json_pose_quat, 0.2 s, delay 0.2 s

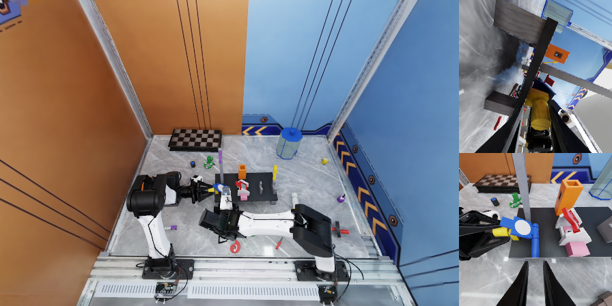R 245 75 104, 85 2 -53, 3 -100 0, 21. L 317 155 81, 11 -99 -3, 37 1 93, 39. Camera -131 52 897, 64 1 -77, 1 -100 -1
{"right": {"position": [0.245, 0.075, 0.104], "rotation": [0.006, -0.875, -0.013, -0.483], "gripper": 0.021}, "left": {"position": [0.317, 0.155, 0.081], "rotation": [0.690, 0.697, 0.172, -0.092], "gripper": 0.039}}

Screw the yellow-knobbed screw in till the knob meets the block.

{"right": {"rotation": [0.006, -0.875, -0.012, -0.483]}, "left": {"position": [0.313, 0.157, 0.079], "rotation": [0.685, 0.698, 0.176, -0.112]}}
